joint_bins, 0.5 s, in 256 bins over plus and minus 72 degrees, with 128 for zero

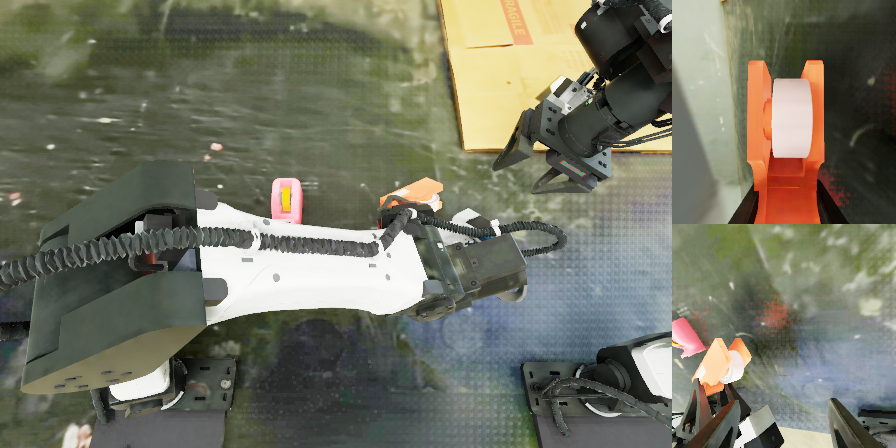R joints 15 86 77 -73 -18 37, 259 -186 177, 4 33 -94, -35 -88 -33, 62. L joints -75 109 71 -37 -58 14, 234 -21 116, 86 8 -51, -50 -11 -86, 35. Camera -30 61 595, 45 1 -89, 1 -100 0

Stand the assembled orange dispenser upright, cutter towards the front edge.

115 110 119 132 146 87 170 138 136 139 124 155 60 0
